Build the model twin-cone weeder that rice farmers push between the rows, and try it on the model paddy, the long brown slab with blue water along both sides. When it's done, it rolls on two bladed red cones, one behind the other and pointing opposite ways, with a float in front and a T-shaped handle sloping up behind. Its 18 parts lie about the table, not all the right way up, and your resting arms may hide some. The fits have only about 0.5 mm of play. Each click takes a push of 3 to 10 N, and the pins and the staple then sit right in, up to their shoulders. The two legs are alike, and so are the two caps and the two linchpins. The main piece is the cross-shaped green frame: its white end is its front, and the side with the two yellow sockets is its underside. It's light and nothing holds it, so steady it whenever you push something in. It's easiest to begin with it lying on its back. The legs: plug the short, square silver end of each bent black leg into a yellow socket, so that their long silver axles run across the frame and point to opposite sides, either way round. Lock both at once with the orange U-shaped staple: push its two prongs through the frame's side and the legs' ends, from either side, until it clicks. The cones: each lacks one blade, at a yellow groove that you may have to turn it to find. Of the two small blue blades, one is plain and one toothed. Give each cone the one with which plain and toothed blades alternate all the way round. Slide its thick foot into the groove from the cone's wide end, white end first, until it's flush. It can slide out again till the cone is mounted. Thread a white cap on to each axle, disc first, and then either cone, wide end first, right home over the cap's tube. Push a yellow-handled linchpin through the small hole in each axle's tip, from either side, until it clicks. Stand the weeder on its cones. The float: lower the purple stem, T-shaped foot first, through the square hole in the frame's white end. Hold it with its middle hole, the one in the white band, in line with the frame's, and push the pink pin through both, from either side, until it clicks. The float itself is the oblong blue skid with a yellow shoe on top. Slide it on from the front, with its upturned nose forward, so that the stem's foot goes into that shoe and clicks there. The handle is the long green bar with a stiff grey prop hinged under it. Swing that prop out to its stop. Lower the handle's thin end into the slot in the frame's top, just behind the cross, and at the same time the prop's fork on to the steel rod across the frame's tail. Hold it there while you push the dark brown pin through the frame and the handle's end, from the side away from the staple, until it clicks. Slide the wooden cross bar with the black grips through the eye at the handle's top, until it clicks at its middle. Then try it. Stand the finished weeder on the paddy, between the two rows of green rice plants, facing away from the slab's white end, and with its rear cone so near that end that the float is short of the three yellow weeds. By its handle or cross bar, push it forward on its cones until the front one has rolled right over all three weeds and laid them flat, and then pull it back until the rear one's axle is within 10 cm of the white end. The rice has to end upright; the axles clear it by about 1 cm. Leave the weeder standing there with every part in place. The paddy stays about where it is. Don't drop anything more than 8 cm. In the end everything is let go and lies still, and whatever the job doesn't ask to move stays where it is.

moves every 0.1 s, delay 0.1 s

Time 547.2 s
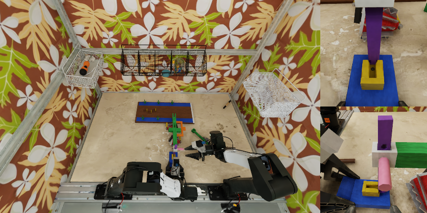C551 R535700323403526497498502600034 L522716315502539592600502497051

R478501513503506501500
R480500511504506501500
R480504506502504501500
R483505506501505500500
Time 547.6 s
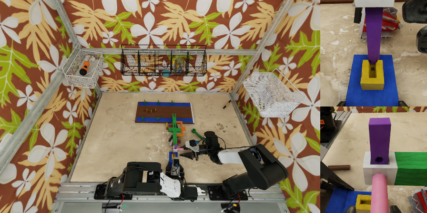C551 R528700325403525499499501600034 L522716315502539592600502497052

R487504506502505500500
R488503505502504500500
R491502504502504500500
R492503504501504500500
